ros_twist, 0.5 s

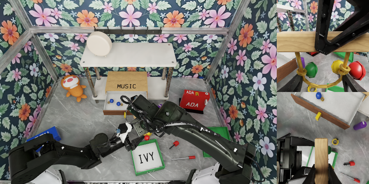R 210 -61 265, 43 24 -87, 49 -87 0, 20. L 210 -54 200, 48 -88 4, -88 -48 0, 68. Camera -130 -44 883, 64 -1 -76, 0 -100 1

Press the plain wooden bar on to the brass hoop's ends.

right_twist: {linear: {x: 0.001, y: -0.002, z: 0.000}, angular: {x: 0.00, y: 0.00, z: 0.00}}
right_gripper: {position: 0.000}
left_twist: {linear: {x: -0.002, y: -0.001, z: 0.002}, angular: {x: -0.01, y: 0.00, z: -0.01}}
left_gripper: {position: 0.057}
